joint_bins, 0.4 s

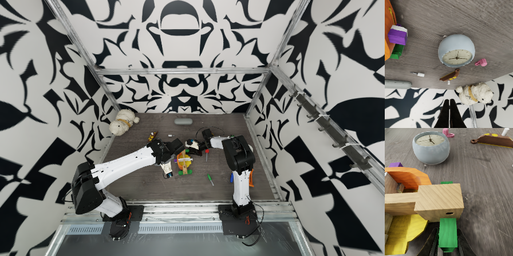R joints 18 121 69 -16 -54 -62, 355 -39 27, -5 84 -54, 100 6 -1, 22. L joints -52 96 79 -66 -34 105, 265 116 153, 46 31 -83, -46 88 7, 0. Camera -54 -57 801, 63 -1 -78, -1 -100 1

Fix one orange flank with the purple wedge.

130 102 73 205 159 190 0 128 128 128 128 128 128 0
